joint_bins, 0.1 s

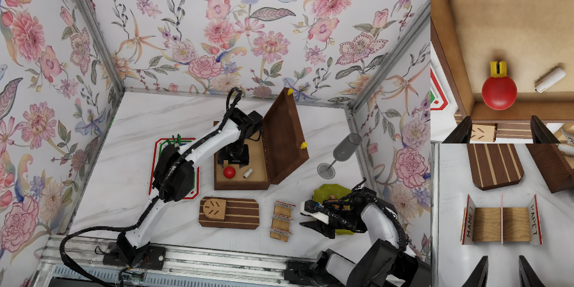R joints -27 70 33 -67 -43 -111, 155 -252 80, 15 68 -72, 98 -20 1, 31. L joints -42 135 129 -88 3 -46, 326 5 103, -7 1 -100, 8 -100 -2, 61. Camera -101 41 899, 54 4 -84, 9 -100 2

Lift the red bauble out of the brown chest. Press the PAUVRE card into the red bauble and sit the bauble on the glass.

128 128 128 128 128 128 69 128 128 128 128 128 128 163
